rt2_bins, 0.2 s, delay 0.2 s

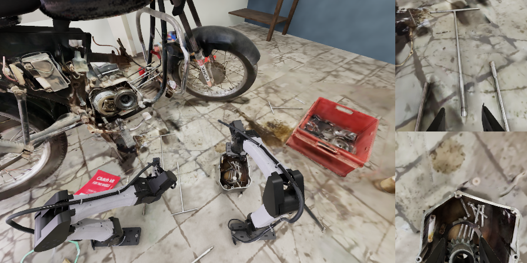R 345 -259 151, 33 -2 -94, -6 -100 0, 36. L 251 126 120, 77 7 -63, 8 -100 -1, 39. Camera -117 -55 872, 65 -2 -76, -3 -100 0

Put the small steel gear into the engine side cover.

0 128 128 128 128 128 128 255 128 128 128 128 128 128 145
